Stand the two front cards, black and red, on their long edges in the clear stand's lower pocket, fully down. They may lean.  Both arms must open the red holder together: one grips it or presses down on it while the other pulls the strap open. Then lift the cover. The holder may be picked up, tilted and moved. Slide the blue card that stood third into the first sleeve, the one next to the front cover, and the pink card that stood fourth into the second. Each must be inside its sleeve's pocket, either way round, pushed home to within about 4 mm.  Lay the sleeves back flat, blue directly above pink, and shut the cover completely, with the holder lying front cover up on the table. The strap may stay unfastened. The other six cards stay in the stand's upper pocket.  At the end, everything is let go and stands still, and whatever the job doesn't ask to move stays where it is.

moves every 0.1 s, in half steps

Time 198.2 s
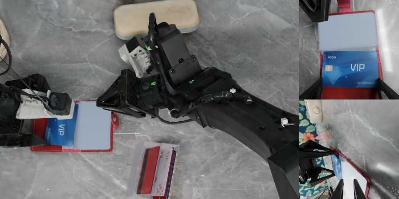C570 R477682315417555499555583500018 L454684306550586495491500400085

R504512496 L500496502
R504512496 L500496502
R504512496 L500496502
R506512498 L500496502
R504512498 L500496502
R504512496 L500496502
R504512496 L500496502
R504512498
R506512498
R506512498
R504512496
R504512496
R504512496
R504512498
R504512496
R504512496
R506512498 L502498500
R506512498 L504498500
R506512498 L508500500
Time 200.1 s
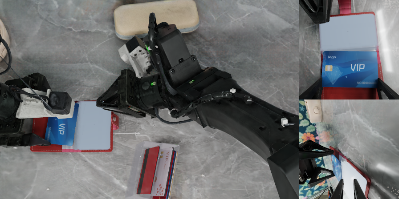C570 R477682315417555499555583500018 L454684306550586495491500400085

R504512496 L512500501
R504512496 L514500501
R504512496 L516500501
R504512496 L516500501
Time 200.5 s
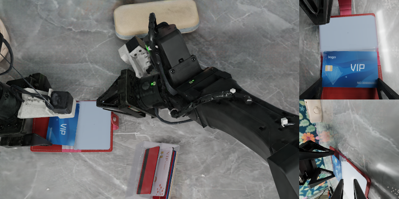C570 R477682315417555499555583500018 L455684306550586495492499400085

R504512496 L514500503
R504512496 L510500503
R506512498 L508498504
R506512498 L508500504
R506512498 L508500504
R504512496 L508498504
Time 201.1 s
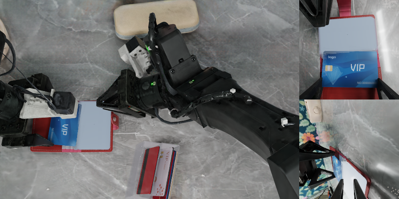C570 R477682315417555499555583500018 L456684306550586495492499400085

R504512496 L506500504
R504512496 L504498502
R504512496 L502498502
R506512498
R506512498
R504512498
R504512496
R504512496 L504500502
R504512496 L506500504
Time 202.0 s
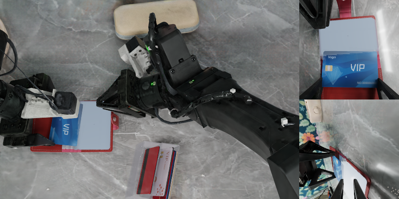C570 R477682315417555499555583500018 L456684306550587495491499400085

R504512496 L508500502500498498500
R506512498 L510498503500496498500
R506512496 L512498503500494498500
R504512496 L512500501500494498500
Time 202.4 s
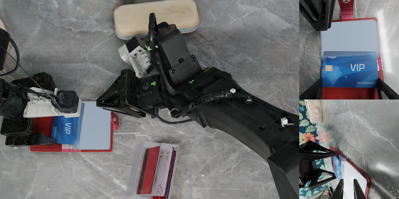C570 R477682315417555499555583500018 L457684306550587496493499400085

R504512496 L510500499500492496500
R504512496 L510500499500492496500
R506512496 L510500497500492496500
R506512496 L510500497500492496500
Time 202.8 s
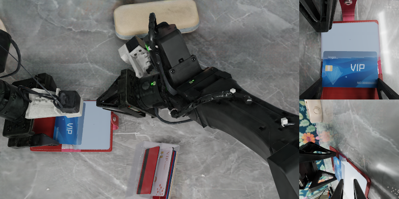C570 R477682315417555499555583500018 L458684306550586497496499400085

R506512496 L512500499500492496500
R504512496 L512500499500492496500
R504512496 L512500495500494496500
R506512496 L514500493
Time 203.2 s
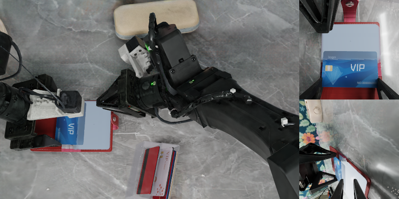C570 R477682315417555499555583500018 L458684306550586499499500400085

R506512496 L512500495
R504512496 L512500495
R504512496 L510500495
R504512496 L510500497
R506512496 L510500497
R506512496 L510500497
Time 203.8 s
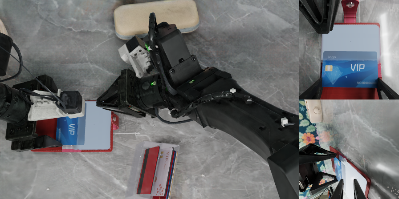C570 R477682315417555499555583500018 L459684306551586500500500400085

R506512496 L510500497
R506512496 L508500496
R506512496 L508500496
R504512496 L506500496
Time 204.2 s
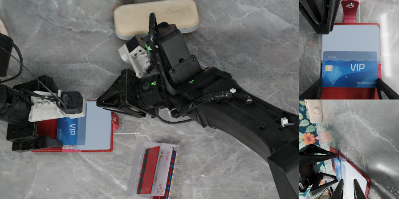C570 R477682315417555499555583500018 L459684306551586500501500400085

R504512496 L506498498
R504512496 L506498498
R506512498 L506498498
R506512498 L504498498
R506512496 L504498498
R504512496 L504498498
R504512496
R506512498
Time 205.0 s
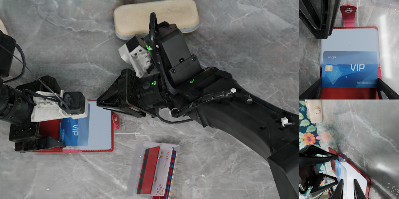C570 R477682315416555499555584500018 L461684305552585500500500400085

R506514498498504496500 L494502500
R506514498498504496500 L490502501
R506514496498502496500 L490502501
R506514498498504496500 L496502504
R506514498498504496500 L502502504500496500500
R506514498498504496500 L506502504
R506514498498504496500 L508502504
R506514498498504496500 L510502505500494498500
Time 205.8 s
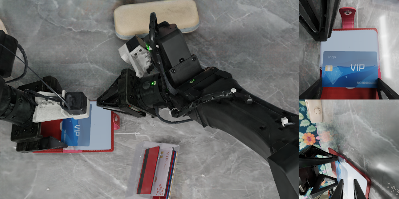C570 R477682315416555499555584500018 L461684305552585499500499400085

R506514498498504496500 L512502505500494498500
R506514498498502496500 L514502505500494498500
R506514498498502496500 L514502505
R506514498498502496500 L514502501
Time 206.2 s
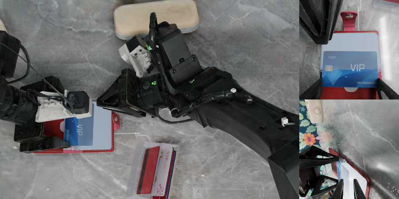C570 R477682315417555499555583500018 L463684305553585500501499400085

R506512498498502496500 L512504499500496498500
R506512498498502496500 L510502499
R506512498 L504500500
R506512496
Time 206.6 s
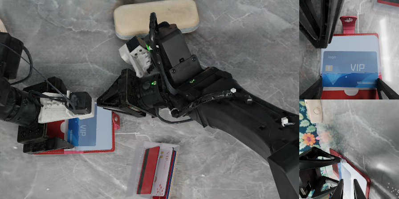C570 R477682315417555499555583500018 L464684305555584500502499400085

R506512496
R506512496
R506512496
R506512496
R506512496
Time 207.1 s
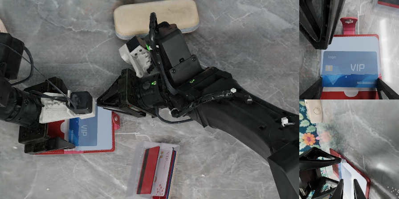C570 R477682315417555499555583500018 L464684305555584501503499400085

R506512496
R506512496
R506512496
R506512496
R506512496
R500502500
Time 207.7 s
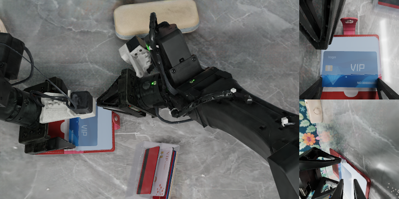C570 R477682315417555499555583500018 L464684305555584501503499400085

R494490502
R494480502498500496500
R496472502498498496500
R506468500500492498509 L500500502500500498500
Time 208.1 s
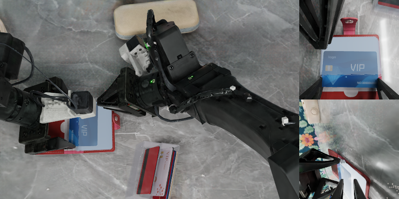C570 R477682316418558498558582498019 L464684305554584501503499400085

R514464497502486502509 L502498502500500494500
R512466497504486504506
R512464497504488508506 L502498502501500490500
R506452504507490512506 L500504500501500490500
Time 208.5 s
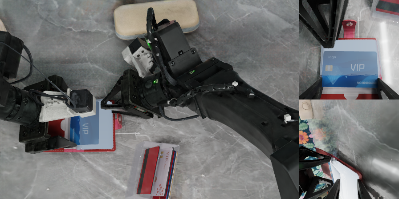C570 R480684314421561493561579499030 L466682305557582502503500400085

R508448506507494512500 L498510500499500490500
R510450507507496510500 L498514498498502492500
R508452508505498510500 L498512498499502486500
R504450508507498510500 L498512500499502482500
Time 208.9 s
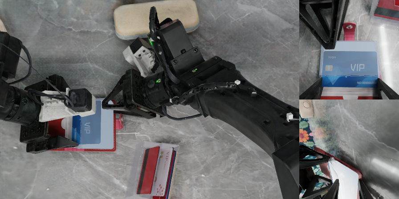C570 R481684314421560492561580500032 L466681305560580502503500400085

R504450508507498510500 L496514500499502478500
R504450508507498510500 L498512500499502474500
R504452508508498508500 L498510502500502470500
R501452510508500508500 L498510504500500468500
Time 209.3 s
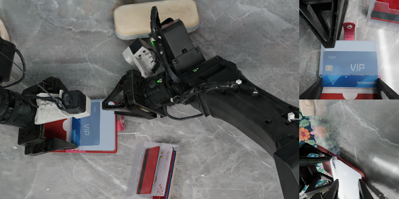C570 R481682313420559491559581500032 L466681304566575502502500400085

R501456512508500506500 L498512506500500468500
R499466510508500506500 L498518504498500470500
R496478508506500504500 L496522502495500474500
R494484504 L494528498493500478500
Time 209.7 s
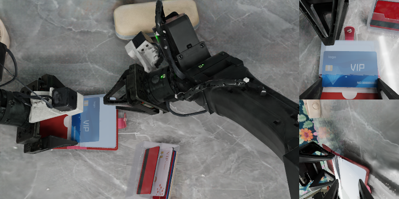C570 R482679315419558493559581501032 L466679305574567503502503400085

R494490502 L492534496493500482500
R494490502 L490536495493500484500
R494492502 L490536495493500488500
R494492502 L490534495493500490500
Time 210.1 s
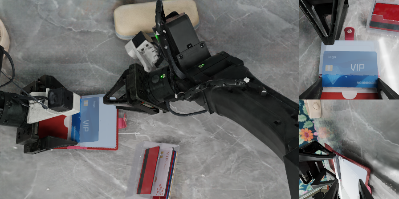C570 R482679315419558493558581501032 L466680306577564503502503400085

R494492502 L490534495492500492500
R494492502 L490534493490498491500
R496494502 L492534494490498491500
R496494502 L492534494490498493500
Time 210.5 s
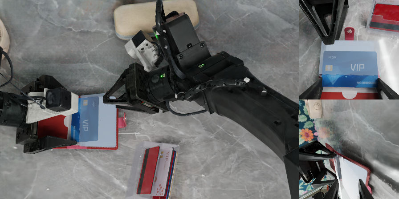C570 R482679315419558493558581502032 L466680306578562504502503400085

R496494500 L492532494490498495500
R494494500 L494526494492500500500
R496494500 L498516494
R496494500 L500508494
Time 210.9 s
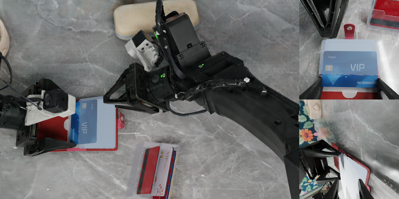C570 R482679315419559493559581502032 L465683305580560502503500400085

R496494500
R496494500
R496494500
R500488500
R504482500
R502478500
R500472500
R500468500
R498466502
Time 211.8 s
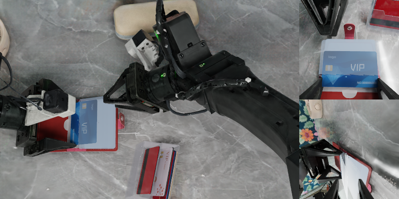C570 R482678315419559493559581502032 L465683305580560502503500400085

R498468504
R498472504
R500478502
R500480500
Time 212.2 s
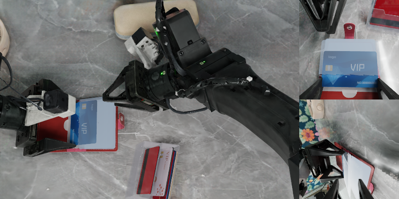C570 R482676315419559493559581502032 L465684305579561502503500400085

R500480500
R500482502
R500486504
R500494502
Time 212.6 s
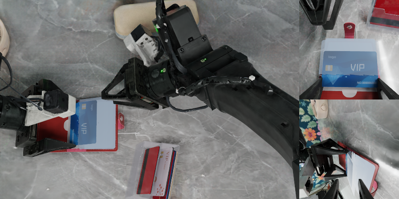C570 R481673315418558493558582502032 L465684305579561502503500400085

hold
R502504500
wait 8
R496510500500502500500
R492516502500506500500
R488522503500508500500
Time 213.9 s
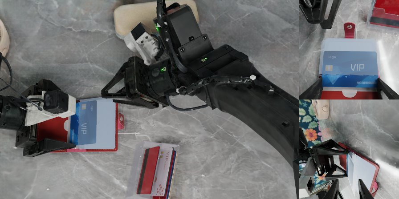C570 R481673316418557494557582502032 L465684305579561502503500400085

R484530503498508500500
R486536503498508498500 L500502502500500504500
R484542501498506496500 L498504502500500506500
R484550497496504494500 L498506502501500512500
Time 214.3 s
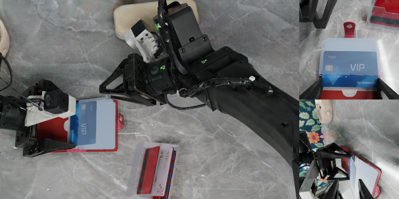C570 R480672318417555497555583502032 L464684305578562502503499400085

R486558493496502494500 L496506504501500516500
R488562491494502494500 L500504504501500518500
R492568494494504494500 L502500504501500522500
R496572492492504492500 L500500504501500524500
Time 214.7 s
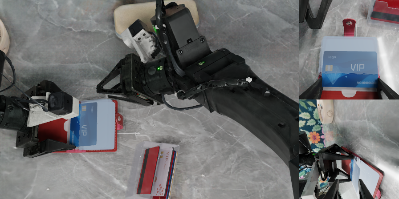C570 R479673318416554498554584504032 L465685305575566501502500400085

R499574490492504492500 L498500504501498524500
R501576488492502492500 L502496504501498520500
R501576488492502492500 L504492504501498516500
R503576488492502492500 L502492504501498512500
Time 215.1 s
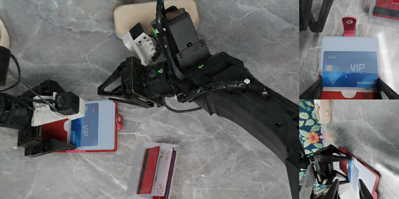C570 R479675318416555498554584503032 L465685305570571502503500400085

R503574490492502492500 L502492504501500510500
R503568490492502492500 L502492504502500508500
R503564490492502492500 L502492504502500508500
R503560490492502492500 L502492504502500506500
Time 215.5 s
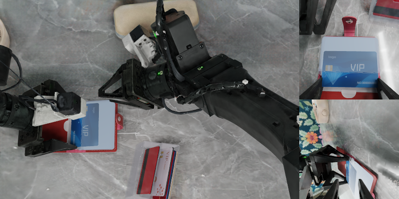C570 R479677318416555498555584503032 L465685305569572502503500400085

R503560490494502492500 L502492506502500506500
R503560490494502492500 L502492504
R503560490492502492500 L502492504
R500552492492502494500 L500492504
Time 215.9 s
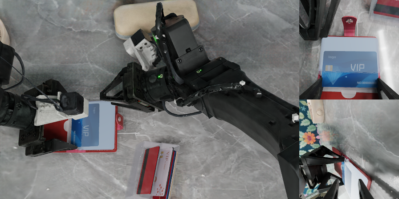C570 R480681317417556497556583501032 L465685305567574501502499400085

R498534494496502496500 L500492504
R496512496 L500492506
R496510494 L502494506
R496508494 L502494506
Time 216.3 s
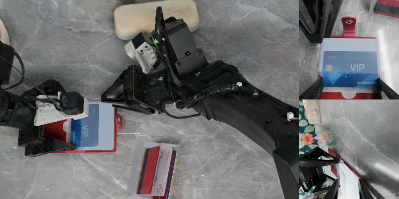C570 R480683317417556498556583501032 L465685305566575501503499400085

R498508494 L502494506
R498508494 L502494506
R500508494 L502494506
R500508492 L502494506
R500508494 L502494504
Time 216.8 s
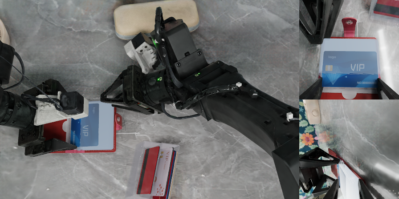C570 R480683317417556498556583501032 L465685305567575501503499400085

R500508494 L502496504
R500508494 L502496502
R500508494 L502496502
R500508494 L502496502
R502508494 L502496502
R502508494
R502508494
R502508494
R502506494
R502508494
R502508494
R502506494
R502506494
R502508494
R502508494
R504498494
R506488494
R508478494 L500498500500500496500
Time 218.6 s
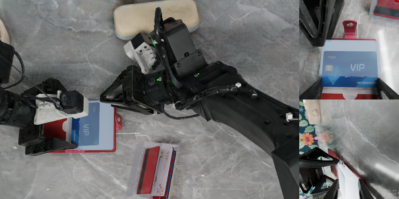C570 R479683317417556498556583501032 L465684305567574501502499400085

R512468495 L500496500500500492500
R514458493 L502494498501500486500
R514450495 L500494498499500482500
R514450499 L496498498499500486500
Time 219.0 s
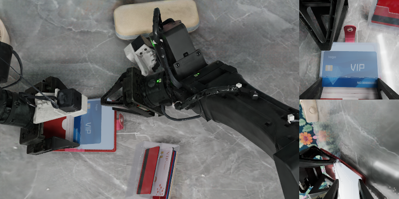C570 R480683315419558496558581499032 L467682305572569501502499400085

R510444505 L494504496499500488500
R509436511 L494506496501500486500
R507430512506500504500 L494506500501500482500
R505432514506500504500 L494506500501500484500
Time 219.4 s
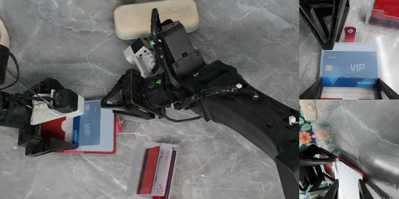C570 R480682314420559495559580498032 L466682304574567501502499400085

R507434518508500506500 L492506504503500482500
R507438516508502506500 L492510502501500480500
R509442517508502506500 L492516502501500482500
R509446517506502504500 L490522501499500482500
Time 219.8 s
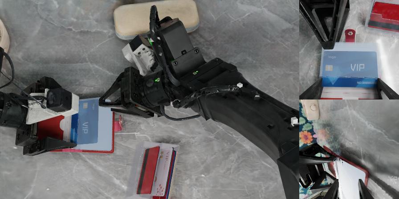C570 R480680314419559495559581498033 L466681305578563501502500400085

R511450517506502504500 L490524499499498486500
R509452519506502504500 L492524500499498490500
R505456518508500506500 L492526498498498492500
R499462518510500507500 L492528494496500496500
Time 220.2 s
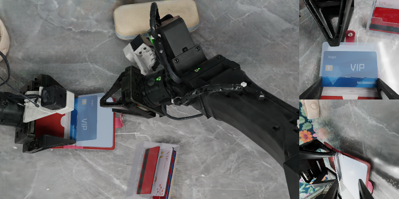C570 R480678313420560494560580497033 L466680306581559503502503400085

R499468518510500509500 L493532490494500498500
R497474516510500509500 L491534487492500500500
R495478514508500508500 L493536486490500501500
R491482510508500506500 L497532484490500503500
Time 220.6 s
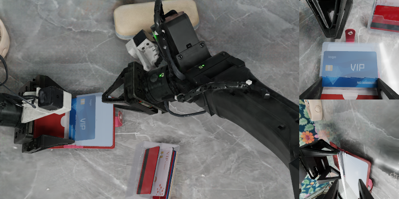C570 R481676315420559495560580498033 L465682306582557503503502400085

R490484507506498506500 L499520488492500502500
R492488504504498504500 L500508494
R494492502
R496498498
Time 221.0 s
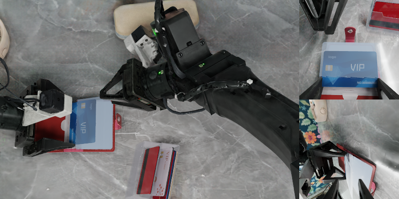C570 R480674316419558496558581500033 L465683305582557502503500400085

hold
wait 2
R492508500
R484514501
R478520503
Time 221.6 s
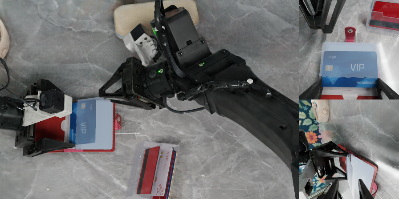C570 R480673317418557497557582501033 L465683305582557502503500400085

R474530501
R472546496
R472560492492502496500
R480572495490504493500 L498504500500500506500
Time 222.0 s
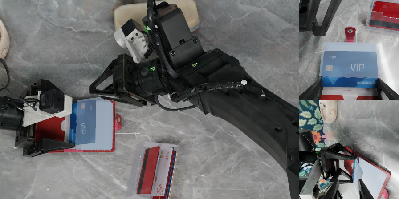C570 R476671317416554498554584505033 L465683305582557502503500400085

R490578497490504491500 L498504500500500508500
R498578498490504491500 L498506502499500514500
R502576496490504491500 L498506504501500516500
R506576496490504491500 L500502504501500520500
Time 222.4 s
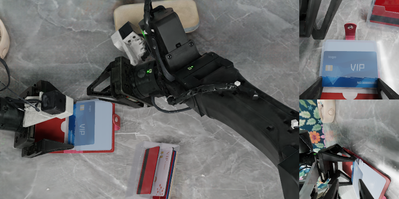C570 R474673317416554498554584505033 L464685305579561502503499400085

R508578492491504489500 L504500504501500522500
R513586491489504489500 L502500504503500524500
R517590489487504489500 L498498504503498524500
R517590487487504487500 L500492504503498520500
